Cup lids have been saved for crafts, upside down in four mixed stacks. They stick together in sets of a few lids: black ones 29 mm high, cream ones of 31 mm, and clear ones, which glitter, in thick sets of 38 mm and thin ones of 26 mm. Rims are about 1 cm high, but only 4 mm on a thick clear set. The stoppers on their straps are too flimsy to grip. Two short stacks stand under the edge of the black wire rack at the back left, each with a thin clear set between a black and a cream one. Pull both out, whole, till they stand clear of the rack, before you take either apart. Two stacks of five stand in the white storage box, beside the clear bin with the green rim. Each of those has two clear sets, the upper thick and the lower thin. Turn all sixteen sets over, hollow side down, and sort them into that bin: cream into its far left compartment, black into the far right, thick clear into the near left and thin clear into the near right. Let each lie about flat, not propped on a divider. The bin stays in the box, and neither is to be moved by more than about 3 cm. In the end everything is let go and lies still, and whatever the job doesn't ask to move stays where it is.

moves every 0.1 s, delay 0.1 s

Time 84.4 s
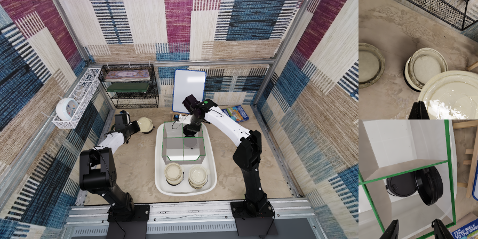C550 R517678384482593533522471593036 L429694398509565576590461522001

R498463491495509518500 L546440511531505490500
R498471492497506514500 L533444512527504492500
R498471492497506514500 L532442511527503492500
R498471491496506514500 L534441509527503492500
R498467492496507516500 L540441506528504491500
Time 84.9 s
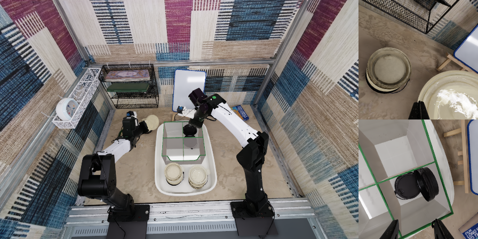C550 R517669383470590531536481591036 L444689398519550585586450510001

R498470494497506514500 L534444506525503493500
R498469493497506514500 L531443506526502492500
R498468492497507515500 L532441505527502491500
R498465493497507517500 L538440502528502490500
R498470493498506514500 L532443503525502491500
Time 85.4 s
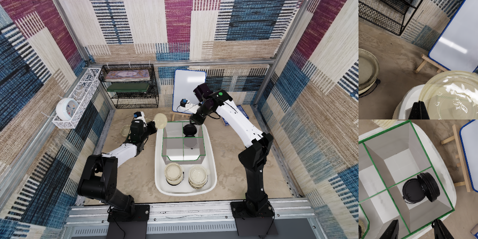C550 R517661382460587530547492588036 L459684398527535590582443498001

R497469494498506514540 L531442503525501491500
R495469494498506515540 L532444502525501490500
R496467495497507517538 L536447500525501489500
R497470496498506514517 L530455499522502491500
R495468497499507516509 L529456499521501490500
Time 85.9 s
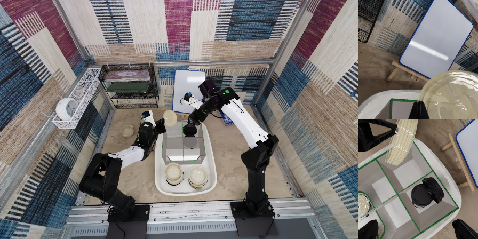C550 R517652382450581530557505582091 L476675397534516592577439482001

R492466497499507518500 L530453499522501490500
R492466497498507518500 L533452498522501489500
R488469501498509521500 L525455498519502491500
R483472505497511524500 L510456501517500491500
R477484508498509521500 L501456503515499492500
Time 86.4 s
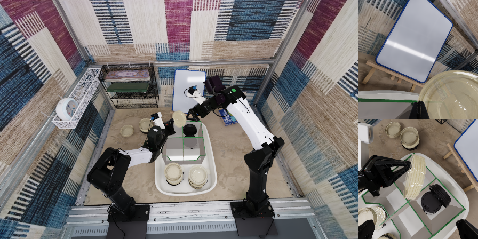C550 R515645381441574532563518575091 L487673395538507592574437475001

R474491512500507517500 L499459504514499493500
R473496513502504512500 L500463503512499494500
R478496510503502509500 L500465503512499494500
R479498508504500507500 L500468502510500495500
R481503507503499504500 L500476501508500496500
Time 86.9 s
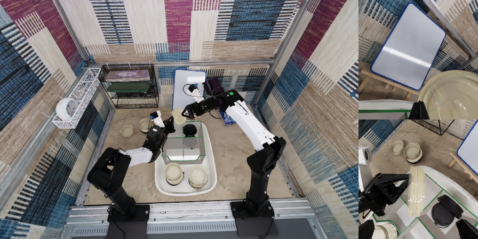C550 R510644385434566536567530568091 L487667397536498593571436471001

R482506507503499503500 L500485500505500498500
R482507507503498502500 L500491499503500499500
R483510508502499502500 L500496500
R484512508 L500498500
R485512508
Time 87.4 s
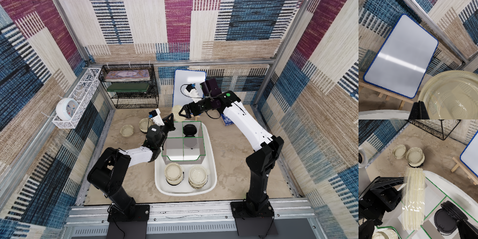C550 R507645386433564536566530569091 L487663397536493593570436468001

R485511507
R488510506
R490509506
R492508505
R492507505
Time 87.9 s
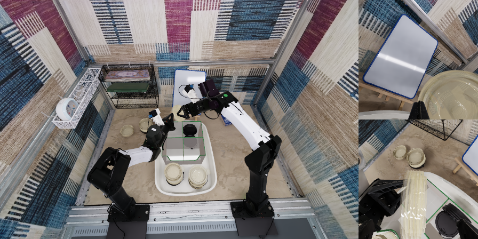C550 R505646386432564536566531569091 L487663397536493593570436468001

R492508505
R492508505
R493507504
R496504503
R498500502
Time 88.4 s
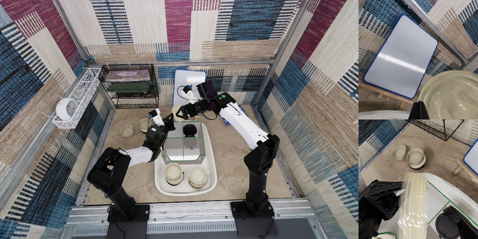C550 R503648387432564536565531569091 L487663397536493593570436468001

hold
hold
hold
hold
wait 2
R501500499500499500460
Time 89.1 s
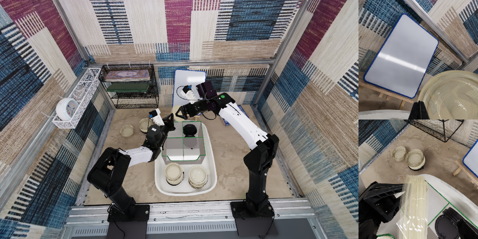C550 R503648388432563537566530569091 L487663397536493593570436468001

R501500499500499500460
R500500499500499500460
R500500499500500500460
R501500499500500500466
R501500499500500500485
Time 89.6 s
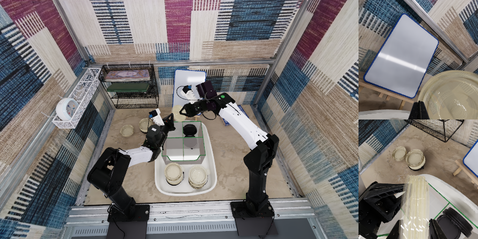C550 R503648388432563537566530569025 L487663397536493593570436468001

R501500499500499500486
R500499499500499500486
R500499499500499500486
L500499499500500499520
L500499499500500499520
L500499499500500499515
hold
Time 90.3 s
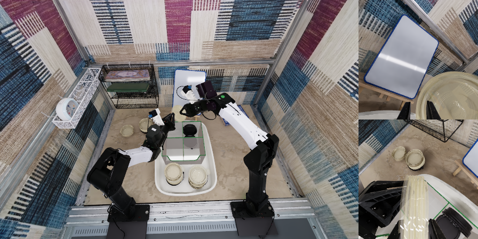C550 R503649388432563537566530569024 L487663397536493593570437468020

hold
hold
R502499502 L496500493
R503500504 L492500485
R506501507 L485498475
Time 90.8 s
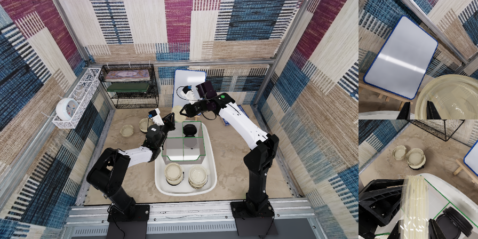C550 R503649387432563536565530570024 L486662396536492593570436468020

R508503510 L480498468500500500500
R512504508502499496490 L476490476502498499500
R513504503503498491490 L475483486504496499500
R513502498505496487490 L475479495505495498500
R511502498504498489490 L483491498502497500500
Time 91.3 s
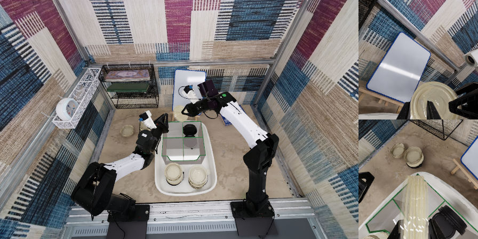C550 R506649388433565535564526573024 L477650387531482593568436465020

R513507492505497484490 L484493498499500504500
R515512487506496480490 L484491497497503508500
R515512481508495476490 L486492497494508514500
R514511477509494474490 L491493498491513519500
R516508475511494473490 L499503500487517522540
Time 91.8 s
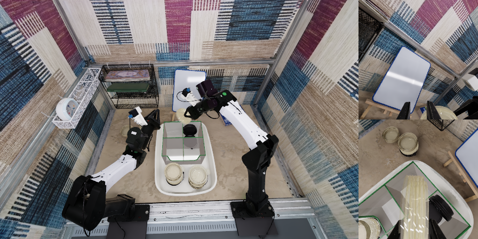C550 R508651384443575535562510578024 L468642386531481593571440464020

R518504475512494473490 L504515501482519524540
R520500475513494473490 L507523501480520525540
R522500474513494473490 L507525499479521525533
R522503474513495473490 L506524498480522524524
R522506474512495473490 L505526498480522523508
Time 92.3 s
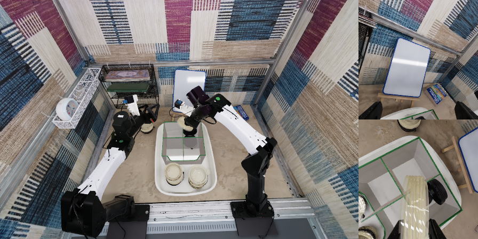C550 R509656373462585538550484585024 L464634387549501587578454457088

R522507476513495473490 L505531499479522522500
R521507478513495473490 L505533498479522522500
R521509480514496473490 L506533496480523521500
R521509482514496473490 L506534494480523520500
R521513486514496475490 L508541486479522518500
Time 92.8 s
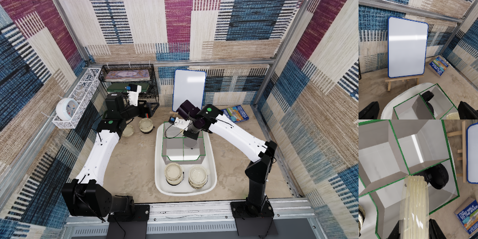C550 R512662362484588544530462587024 L463633390562528573578467447092

R520512492513497477490 L509546480479520516500
R518508497512498482490 L509545478481517512500
R513498503511500490490 L507539478484514510500
R511493505509501495490 L505533481486511508500
R509489505508502498490 L504527483488509506500
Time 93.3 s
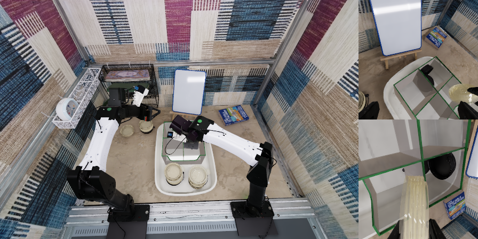C550 R515670357501586550514450586024 L464642386566550555573470439092

R508488504507502499490 L503524486490508505500
R508489503506502499490 L503522488491507504500
R508490502505502499490 L503521490491507504500
R507491501504502499490 L503520491491506504500
R505495501503501499490 L503520492492506503500
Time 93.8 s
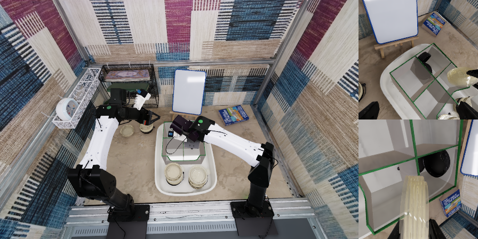C550 R516668358502584554514446583024 L464646382566558547571470436092

R503499500 L503518494493505502500
R501502500 L503516496494504502500
L503515498494503501500
L503513499494502501500
L503512499495502501500
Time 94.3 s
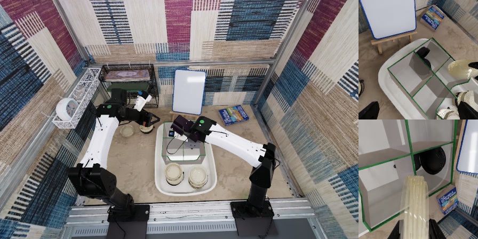C550 R517667358503583556514444582024 L464648380566560544570470435092

L503512500495502501500
L502511500496502500500
L501507500497501500500
L501502499
hold
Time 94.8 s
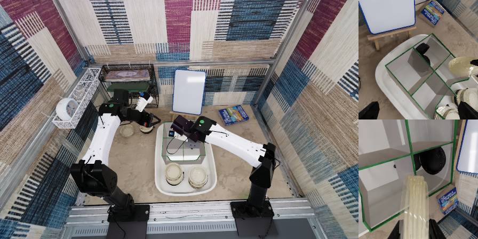C550 R517667358503583556514444582024 L465651380567563540569468436092

hold
hold
R499515501499499500490
R499529502498498499490
R499541503497497499490
R497541505498497501490
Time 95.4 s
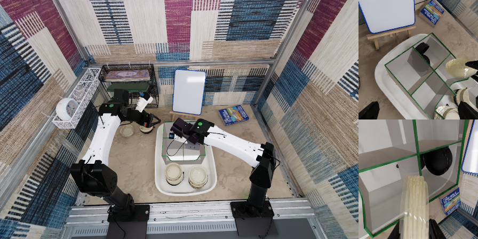C550 R518674358506584554512445583024 L465651380567563540569468436092

R494529506499496503490
R494528508499496504490
R494530509499496504490
R495528508499497503490
R495532507498496502490
